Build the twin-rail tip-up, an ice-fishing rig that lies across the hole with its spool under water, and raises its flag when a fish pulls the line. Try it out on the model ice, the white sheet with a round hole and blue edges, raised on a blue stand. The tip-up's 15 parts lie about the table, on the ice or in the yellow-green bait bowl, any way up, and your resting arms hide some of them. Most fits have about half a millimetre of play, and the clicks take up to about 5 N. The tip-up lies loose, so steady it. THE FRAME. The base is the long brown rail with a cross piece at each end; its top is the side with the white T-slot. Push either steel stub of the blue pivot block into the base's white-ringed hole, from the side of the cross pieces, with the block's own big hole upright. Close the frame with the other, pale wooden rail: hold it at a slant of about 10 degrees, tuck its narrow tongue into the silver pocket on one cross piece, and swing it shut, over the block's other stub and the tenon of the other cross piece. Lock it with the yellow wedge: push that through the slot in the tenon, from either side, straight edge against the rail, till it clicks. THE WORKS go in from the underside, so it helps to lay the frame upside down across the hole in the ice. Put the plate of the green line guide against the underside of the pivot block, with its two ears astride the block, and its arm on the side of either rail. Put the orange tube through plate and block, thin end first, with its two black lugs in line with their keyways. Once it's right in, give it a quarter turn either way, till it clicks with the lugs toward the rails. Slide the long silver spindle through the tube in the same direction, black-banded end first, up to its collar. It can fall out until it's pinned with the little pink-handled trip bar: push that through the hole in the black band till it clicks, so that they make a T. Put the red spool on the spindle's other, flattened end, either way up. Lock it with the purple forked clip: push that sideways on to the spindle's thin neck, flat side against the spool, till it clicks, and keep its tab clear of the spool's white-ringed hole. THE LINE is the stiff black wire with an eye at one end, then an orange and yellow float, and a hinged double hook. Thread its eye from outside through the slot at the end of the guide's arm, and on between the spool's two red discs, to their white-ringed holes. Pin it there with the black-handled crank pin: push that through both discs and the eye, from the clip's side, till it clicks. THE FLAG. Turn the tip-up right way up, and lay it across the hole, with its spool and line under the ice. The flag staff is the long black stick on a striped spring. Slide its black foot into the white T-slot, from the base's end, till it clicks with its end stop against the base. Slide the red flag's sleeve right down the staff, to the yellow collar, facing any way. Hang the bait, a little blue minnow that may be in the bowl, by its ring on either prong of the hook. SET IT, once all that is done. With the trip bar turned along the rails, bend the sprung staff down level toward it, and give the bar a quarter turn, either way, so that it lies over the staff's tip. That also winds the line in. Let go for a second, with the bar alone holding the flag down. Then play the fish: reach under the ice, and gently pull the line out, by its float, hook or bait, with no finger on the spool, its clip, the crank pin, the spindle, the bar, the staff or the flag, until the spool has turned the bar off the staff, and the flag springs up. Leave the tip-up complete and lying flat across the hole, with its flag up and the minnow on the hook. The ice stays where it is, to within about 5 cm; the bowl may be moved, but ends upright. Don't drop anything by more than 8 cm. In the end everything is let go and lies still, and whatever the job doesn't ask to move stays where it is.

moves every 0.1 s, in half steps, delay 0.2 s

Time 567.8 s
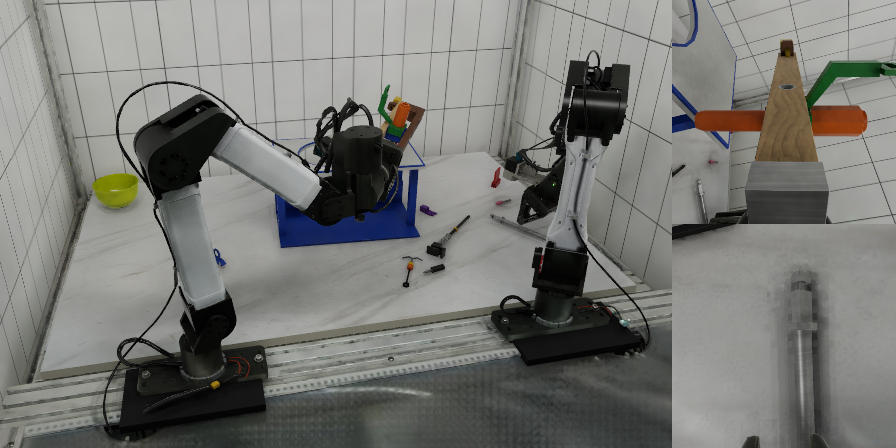C529 R603661549463587532572505569022 L524603512529500596524403493024

R506468518511500498500
R506470518511500498500
R506470518511500498500
R506470518511500498500
R506470518511500496500
R506468518511500496500
R507472516509500498500
R507474516509500498500
R505476515507500497500
R505478513507500497500
R505480513507500497500
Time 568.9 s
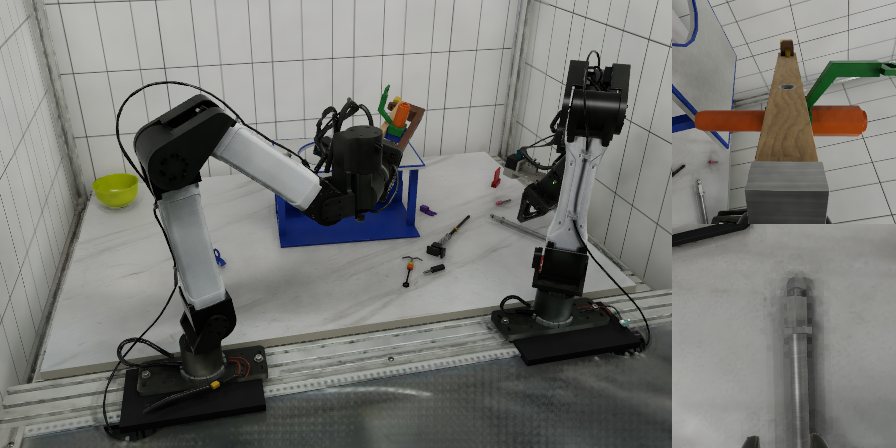C529 R603660549463587533572504569022 L524603512529500596524403493024

R504480511507500497500
R504480511507500497500
R504480511507500497500
R503480513507500497500
R504480511507500497500
R504482511506500499500
R504484511
R504484511
R504484509
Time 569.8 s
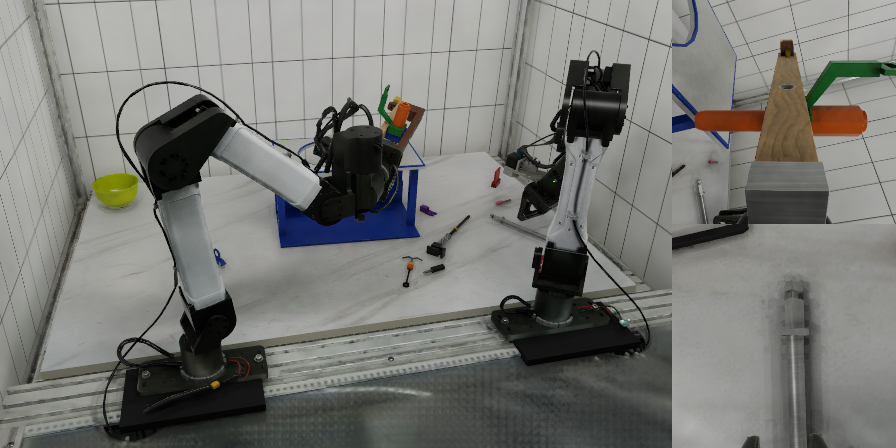C529 R603659549464587534572503569022 L524603512529500596524403493024

R504486509
R504486509
R502486509
R499486512499500494500
R494486517494500488500
R493488523486500480506
R488494524479502477506
R489504522469504473507
R491512514462508469500
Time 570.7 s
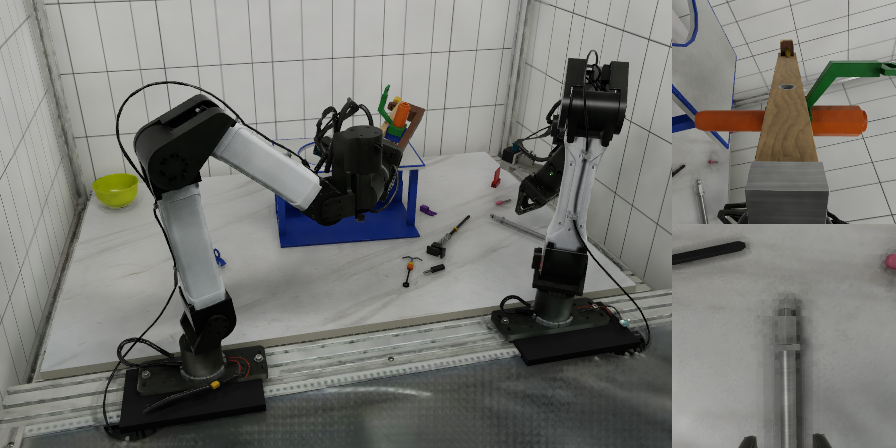C529 R602656553467588533570500571026 L524603512529500596524403493024

R491512512459510464507
R492510510459510462505
R492510508458510460507
R494510507458510458505
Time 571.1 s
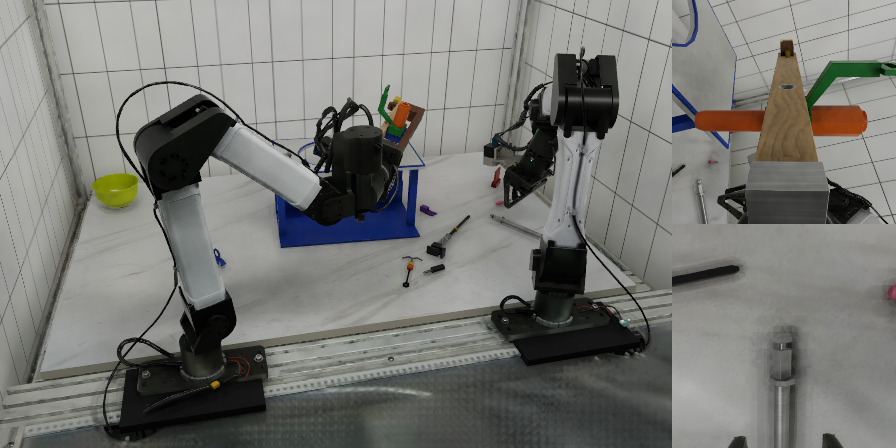C529 R597655559480596518569501572035 L524603512529500596524403493024

R503510497467510466500
R504508491468508468500
R507506487470508469500
R503504497472506471500
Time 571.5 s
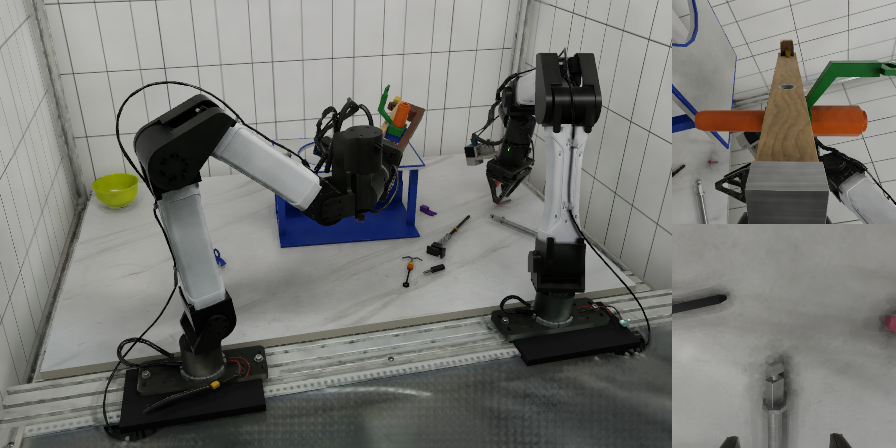C529 R594655563493600506570500572040 L524603512529500596524403493024

R499508496474504472500
R502508492475504474500
R504506493477504474500
R504504493477504474500
